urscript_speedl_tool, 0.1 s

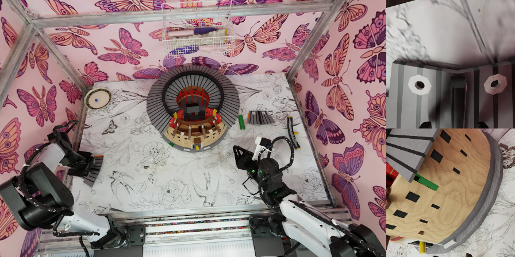R 170 747 273, -43 35 83, 71 70 7, 19. L -464 843 216, 4 100 -1, 16 0 99, 34. Camera 869, -1 90 44, 100 1 0

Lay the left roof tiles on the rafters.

speedl(in_tool([0.000, 0.000, 0.000, 0.00, 0.00, 0.00]), a=5) # right
rq_move(199) # right
speedl(in_tool([0.000, 0.000, 0.000, 0.00, 0.00, 0.00]), a=5) # left
rq_move(163) # left
